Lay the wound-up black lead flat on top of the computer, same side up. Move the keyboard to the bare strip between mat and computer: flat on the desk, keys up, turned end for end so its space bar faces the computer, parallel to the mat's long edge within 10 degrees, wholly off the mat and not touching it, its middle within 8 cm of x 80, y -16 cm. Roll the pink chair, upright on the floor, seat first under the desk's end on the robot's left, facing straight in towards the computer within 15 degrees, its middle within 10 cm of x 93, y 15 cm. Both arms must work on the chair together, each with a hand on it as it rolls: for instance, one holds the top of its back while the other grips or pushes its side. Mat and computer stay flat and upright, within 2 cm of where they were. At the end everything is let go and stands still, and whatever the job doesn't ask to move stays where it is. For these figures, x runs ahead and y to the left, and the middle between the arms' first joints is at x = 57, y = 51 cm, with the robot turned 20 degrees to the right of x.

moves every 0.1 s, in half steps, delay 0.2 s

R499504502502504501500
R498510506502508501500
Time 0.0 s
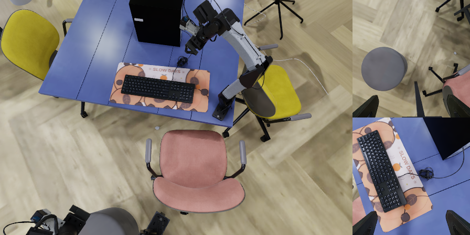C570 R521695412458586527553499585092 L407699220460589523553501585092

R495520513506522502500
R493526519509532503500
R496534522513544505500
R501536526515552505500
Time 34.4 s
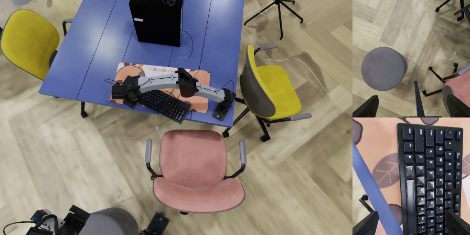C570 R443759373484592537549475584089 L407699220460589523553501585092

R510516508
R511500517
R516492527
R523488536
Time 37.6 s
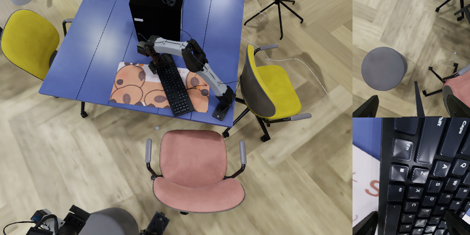C570 R484766426519598509583479551090 L407699220460589523553501585092

R604492531495518485500
R599492527496518488500
R591492520500514489500
R590492515500514489500
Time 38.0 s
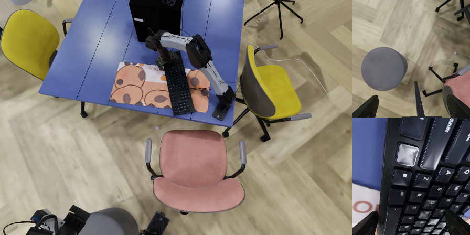C570 R494766431522598502588480543090 L407699220460589523553501585092

R580492514500512489500
R572492513501510490500
R565492508503508491500
R565492508501508490500
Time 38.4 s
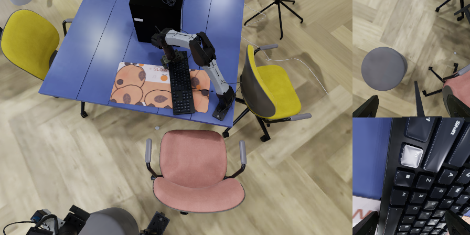C570 R501766432522597498591480537090 L407699220460589523553501585092

R565492508501508490500
R562492510501508490500
R561492507501508490500
R561492507503508491500
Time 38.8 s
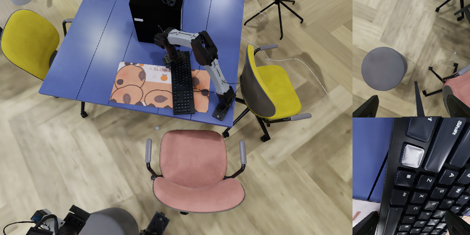C570 R505766432522597497592480534090 L407699220460589523553501585092

R555492507503506491500
R551490506503504491500
R545490505503502491500
R545490505503502491500
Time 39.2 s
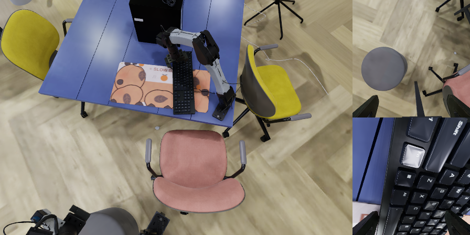C570 R507766432522597496593480532090 L407699220460589523553501585092

R543490505503502491500
R542490507503502491500
R542492507503502491500
R542490507503502491500
R543490505503502491500
R542490507503502491500
R542490507503502491500
R542490507503502491500
R542492507503502491500
R542490507503502491500
R537492505503502492500
R530492504503500492500
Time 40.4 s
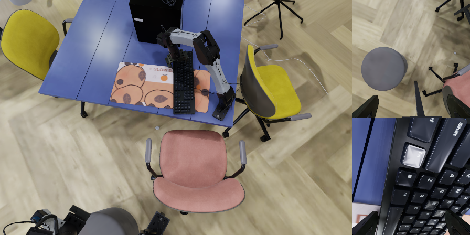C570 R508766433523597496593479531090 L407699220460589523553501585092

R530492504503500492500
R528492504502500494500
R528492504502500494500
R528492504500500494500
R526492503502500494500
R526492503502500494500
R507488505502500494500
R487484506502500494500
R478464507
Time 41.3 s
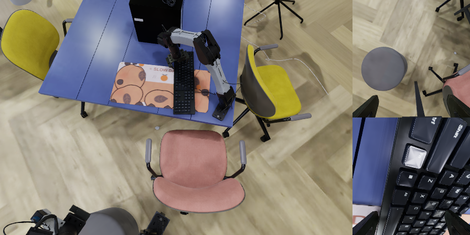C570 R509766433524597497593478530090 L407699220460589523553501585092

R468456507
R468450495501488504500
R468450482501476509500
R481468470499462510500
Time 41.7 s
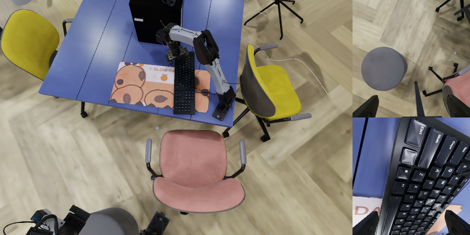C570 R509760434529596497592473530090 L407699220460589523553501585092

R494474464500450513500
R505476457499444515500
R509478457499440515500
R510482455498440512500
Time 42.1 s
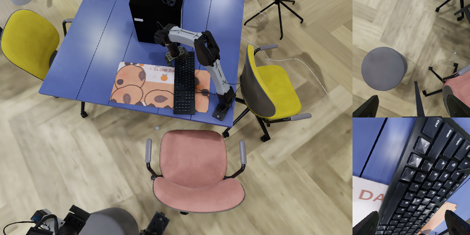C570 R509757430528596501586474544090 L407699220460589523553501585092

R511486453498438512500
R511486453498438512500
R511486453498438512500
R511488453498436512500
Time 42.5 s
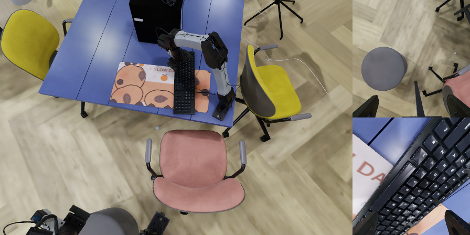C570 R512757425522597508572478565090 L407699220460589523553501585092

R509490452498436512500
R509492452496436511500
R509492452496436511500
R507492450496436511500
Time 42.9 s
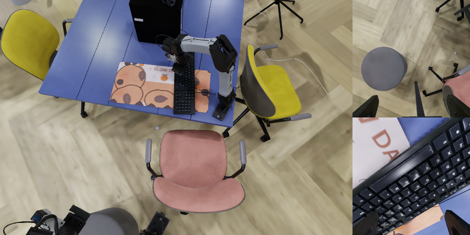C570 R515756419515598514552480583090 L407699220460589523553501585092

R506494447495436513500
R504496446495436513500
R505496444493436512500
R505498444493436512500
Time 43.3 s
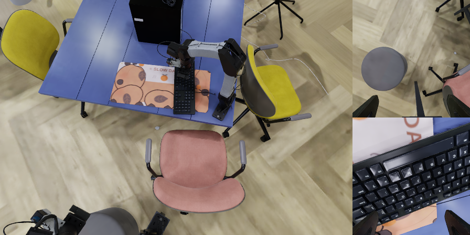C570 R519755413508598519528480594090 L407699220460589523553501585092

R503498444491434514500
R504500442491434514500
R502500441491434514500
R501500439493434514500
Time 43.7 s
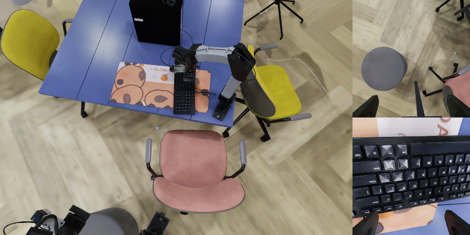C570 R523755408501598520501480598090 L407699220460589523553501585092

R500500441492434516500
R500502441492432516500
R500502441491432514500
R501502439491432514500
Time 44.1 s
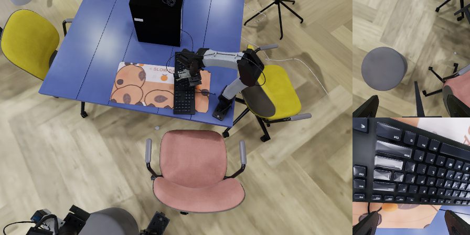C570 R526755401493598518475480595090 L407699220460589523553501585092

R501502437491432514500
R504504436490432516500
R503504437491434514500
R500504447490448511500
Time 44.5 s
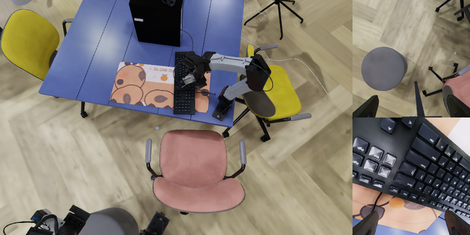C570 R529755396485598515450480584090 L407699220460589523553501585092

R499504451490454511500
R500504451490456511500
R500504451490458511500
R498502457490464509500
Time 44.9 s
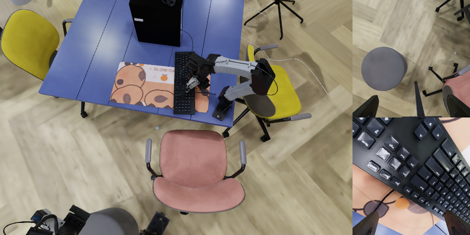C570 R531755391480597511433478571090 L407699220460589523553501585092

R498504459490468509500
R498504457490468509500
R500504458490468509500
R498504459488470509500
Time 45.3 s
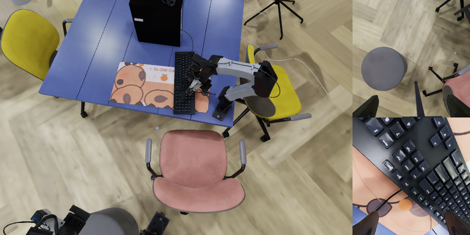C570 R532755389477597508425477562090 L407699220460589523553501585092

R496504463488474509500
R495504466488480509500
R494502470488484509500
R493502472489488507500
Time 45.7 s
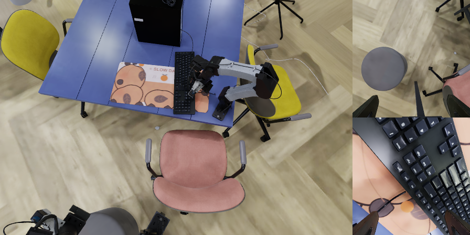C570 R532755387476597506420477555090 L407699220460589523553501585092

R495504473489488507500
R494504475489490507500
R494504475489490507500
R495504473489490507500
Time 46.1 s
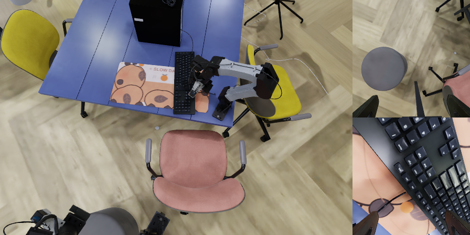C570 R532755386475597505419476553090 L407699220460589523553501585092

R495504473489490507500
R495504473489490507500
R494502475489490507500
R494502475489490507500
R493502478491492507500
R495502479492494505500
R497502480492494505500
R494502481492494505500
